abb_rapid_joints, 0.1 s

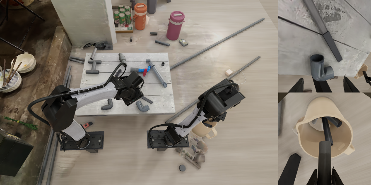R joints -61 111 61 -45 8 -27, 120 -499 258, -17 1 -99, -54 -84 8, 22. L joints -52 91 60 -36 3 -79, 215 -58 369, 21 -33 -92, 40 -83 39, 58. Camera -178 -49 1177, 47 -3 -88, -3 -100 2
T_ROB_R: MoveAbsJ [-61.5,111.4,60.6,-45.1,8.4,-27.4], vmax, fine, tool0;
T_ROB_R: g_MoveTo 21.7;
T_ROB_L: MoveAbsJ [-52.4,91.0,59.9,-36.3,2.6,-78.6], vmax, fine, tool0;
T_ROB_L: g_MoveTo 57.7;

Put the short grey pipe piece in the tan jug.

T_ROB_R: MoveAbsJ [-59.6,120.9,62.5,-41.2,13.2,-24.4], vmax, fine, tool0;
T_ROB_R: g_MoveTo 9.5;
T_ROB_L: MoveAbsJ [-47.5,84.6,59.4,-41.8,5.0,-72.6], vmax, fine, tool0;
T_ROB_L: g_MoveTo 58.5;
